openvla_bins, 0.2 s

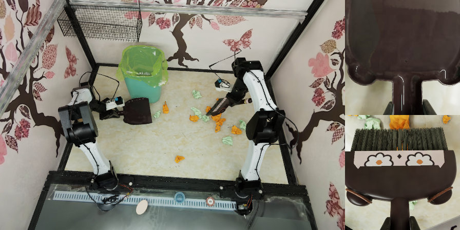R 300 -59 979, -1 52 85, 63 -65 41, 21. L -296 -7 1045, 55 29 78, 19 87 -45, 29. Camera 983, 2 -51 -86

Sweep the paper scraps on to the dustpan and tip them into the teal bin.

112 116 118 145 102 114 0 128 128 128 128 128 128 0
